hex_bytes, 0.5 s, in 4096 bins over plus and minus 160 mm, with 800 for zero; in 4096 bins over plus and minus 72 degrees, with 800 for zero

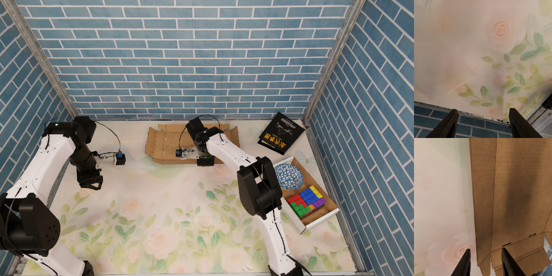R -2 829 579, 0 93 36, -2 -36 93, 34. L -372 727 417, -1 100 -1, 36 -1 -93, 60. Camera 895, 0 77 64, 100 0 0

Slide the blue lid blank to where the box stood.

81E77A9EA8147FE8069D3800800800800800800569
